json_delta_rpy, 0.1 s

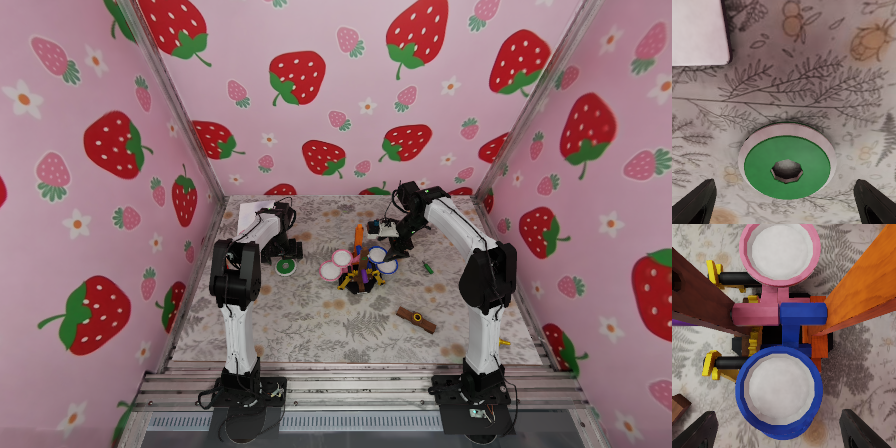R 375 -93 153, -7 49 -87, 99 11 -2, 82. L 402 252 39, 2 2 -100, 13 -99 -2, 95. Camera -118 62 886, 63 0 -78, -1 -100 -1

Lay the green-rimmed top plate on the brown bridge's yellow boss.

{"right": {"position": {"x": 0.1, "y": 0.0, "z": -0.3}}, "left": {"position": {"x": -0.6, "y": 0.2, "z": 0.0}, "rotation": {"roll": 0.1, "pitch": 0.0, "yaw": 0.0}}}
